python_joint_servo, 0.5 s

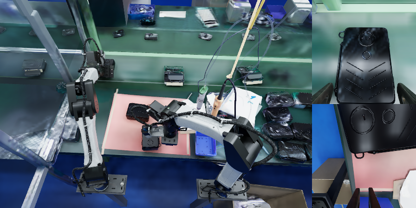R joints 52 97 72 -66 0 -35, 178 -26 86, -1 -1 -100, 100 -5 -1, 13. L joints 12 138 109 -16 8 9, 620 362 51, 71 0 -71, -1 -100 0, 93. Camera -164 23 891, 56 2 -83, 5 -100 1
right.servo_j([0.916, 1.686, 1.258, -1.158, -0.006, -0.607])
right.gripper.move(0.013)
left.servo_j([0.202, 2.414, 1.900, -0.282, 0.142, 0.149])
left.gripper.move(0.093)

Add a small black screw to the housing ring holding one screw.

right.servo_j([0.668, 1.457, 1.052, -1.148, -0.009, -0.862])
right.gripper.move(0.012)
left.servo_j([0.210, 2.318, 1.865, -0.305, 0.147, 0.155])
left.gripper.move(0.094)
